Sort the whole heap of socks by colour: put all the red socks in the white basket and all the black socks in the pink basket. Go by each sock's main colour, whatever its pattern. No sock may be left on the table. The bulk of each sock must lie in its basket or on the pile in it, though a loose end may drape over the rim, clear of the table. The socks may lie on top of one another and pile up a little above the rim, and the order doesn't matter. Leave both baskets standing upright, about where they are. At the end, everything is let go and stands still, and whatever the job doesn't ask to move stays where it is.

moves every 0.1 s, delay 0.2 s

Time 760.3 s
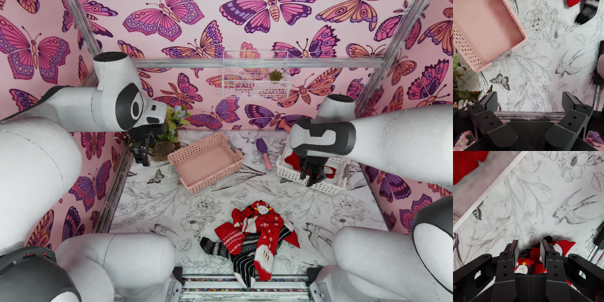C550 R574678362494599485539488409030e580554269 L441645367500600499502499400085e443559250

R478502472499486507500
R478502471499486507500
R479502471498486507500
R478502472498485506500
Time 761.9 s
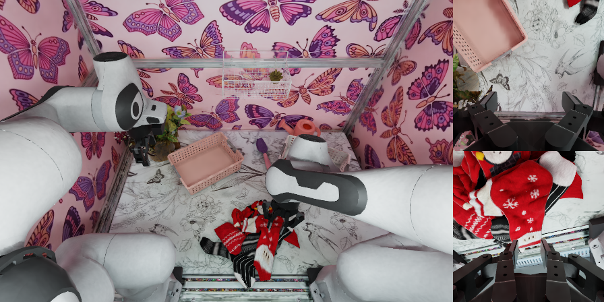C550 R542685320482592465595506470030e593556255 L441645367500600499502499400085e443559250

R497507498500499501500
R499509499499499501500
R499512498
R498509499500499501500e490498509
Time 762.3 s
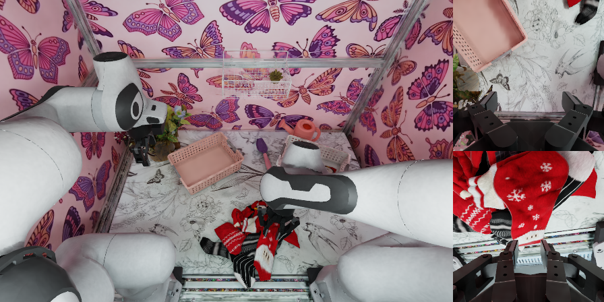C550 R540689317483591463597509476030e592555260 L441645367500600499502499400085e443559250

R498506499e492500503
R498506499500499500500
R499507499
R498508500499499501500
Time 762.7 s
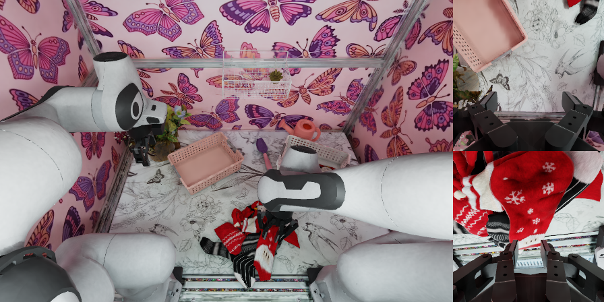C550 R539693317483591462597509478030e589554264 L441645367500600499502499400085e443559250

R498504500
hold
hold
hold
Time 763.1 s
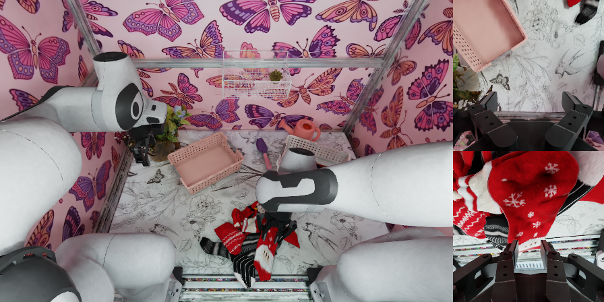C550 R539695316483591461597509479030e588553268 L441645367500600499502499400085e443559250

R500500499499501502500
R501501499497502505500
R502503499495503506500
R502503500495503506500
R500504500497501504500
